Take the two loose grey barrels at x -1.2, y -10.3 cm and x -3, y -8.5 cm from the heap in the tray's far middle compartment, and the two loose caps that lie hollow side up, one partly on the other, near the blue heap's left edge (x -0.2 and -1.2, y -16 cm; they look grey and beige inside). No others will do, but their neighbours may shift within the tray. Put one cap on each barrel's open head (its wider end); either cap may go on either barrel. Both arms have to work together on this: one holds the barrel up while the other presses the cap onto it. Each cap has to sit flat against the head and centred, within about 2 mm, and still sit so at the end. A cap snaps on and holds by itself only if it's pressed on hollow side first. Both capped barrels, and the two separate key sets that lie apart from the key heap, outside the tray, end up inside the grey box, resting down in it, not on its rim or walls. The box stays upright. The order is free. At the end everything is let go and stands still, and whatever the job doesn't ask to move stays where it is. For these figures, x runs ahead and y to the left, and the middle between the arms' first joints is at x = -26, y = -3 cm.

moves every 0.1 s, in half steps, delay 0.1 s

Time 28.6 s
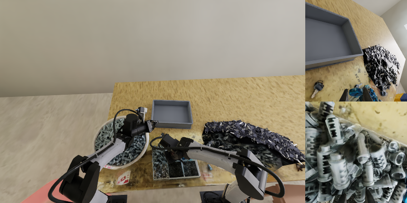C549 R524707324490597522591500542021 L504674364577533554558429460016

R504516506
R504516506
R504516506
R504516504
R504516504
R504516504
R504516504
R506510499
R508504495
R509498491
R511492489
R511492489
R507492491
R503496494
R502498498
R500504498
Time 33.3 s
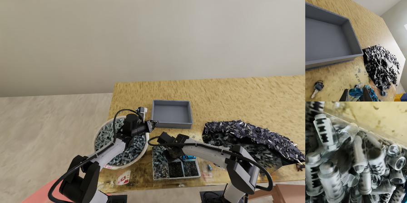C549 R525709324499599512590495543013 L504674364577533554558429460016

R504438500485512509500
R496420526492524523500
R491420577496548543500 L511504493504496502500
R493418611495566555500 L523508486508492505500
R497418631493576561500 L530512479509488507500
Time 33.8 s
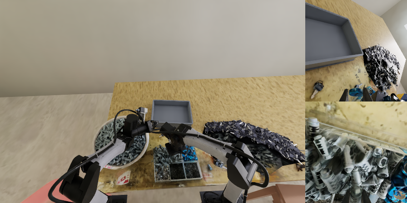C549 R529698336487599505598512518012 L507676362576533555560431459016

R493422633490578565500 L526508480511484507500
R487432630488574567500 L521502484513482507500
R487440628484570568500 L519502488513480507500
R487440628482566568500 L520504494513480507500
R487436630484564568500 L520504498513480507500
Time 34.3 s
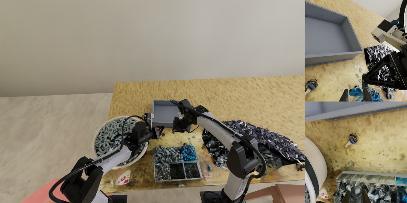C549 R530687363457589516585546474012 L514678357572532562565437458016

R476448570486546551500 L519506512509482507500
R465462511487528535500 L520514524505486508500
R466476483490512521500 L526514546503490506500
R474482480493504513500 L535502561504494502500
R483480483497502510500 L531482552506496497500
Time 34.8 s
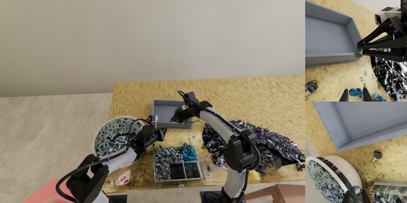C549 R528683373444580522567559454012 L518682360566535567571441461016

R489478489501500508500 L519478534506498496500
R489478489503498508500 L510478521506498496500
R489480489503498506500 L510480519506498497500
R491480491503498506500 L510482519506498497500
R493482493 L510482519506498497500
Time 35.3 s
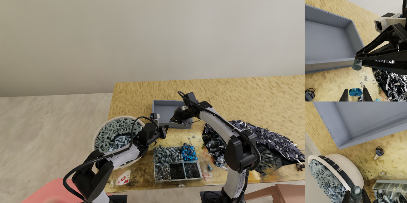C549 R526681372442579521565560453012 L520681362565533568571441461016

R498490496 L507486513
L503492508
L500496504
hold
hold
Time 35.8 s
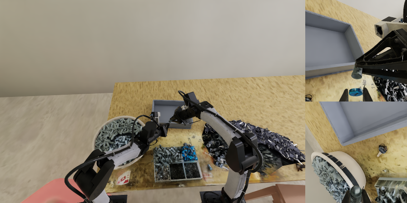C549 R526680371441578522564561454012 L521679364565532569571441460016

hold
R498502500498492500500 L504500504
R498504502494486503500 L506502505
R496502504493478507500 L506502505
R493502515495474508500 L506504505
R495510512495480506500 L509504509
R497508512499486506500 L509508511
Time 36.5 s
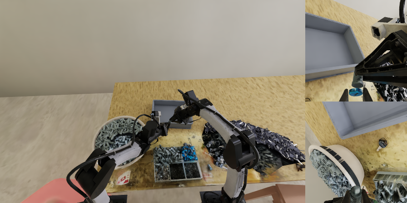C549 R525680370438578512567560457012 L522679365565531569570441460016

R497506508498490504500 L507506509
R499506508498494504500 L503504506
R499508506498494502500 L500504502
R499508506496496502500 L500506500
R499508506 L500506500
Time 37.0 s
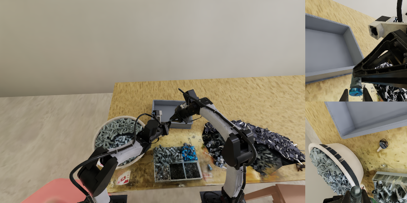C549 R526680371437577511567561459012 L523679366566531569570441460016

R498506504 L500504500
R498504502
R500500502
hold
L500500500
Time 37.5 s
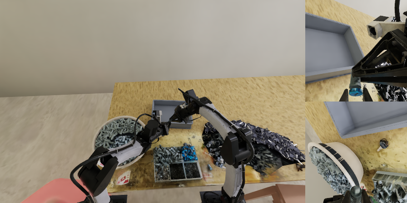C549 R525680371436576509567561459012 L523680366565531569571442460016

L500500502
L503500506
L507500507
L509500509
L509502511
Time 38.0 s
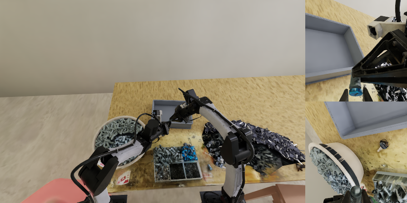C549 R526680372436576510567561458012 L524680367565532569571442460016

R496502496 L509502513
R494502497 L511500513
R494500495 L509500509
R494500495 L504500504
R494498495 L502498504
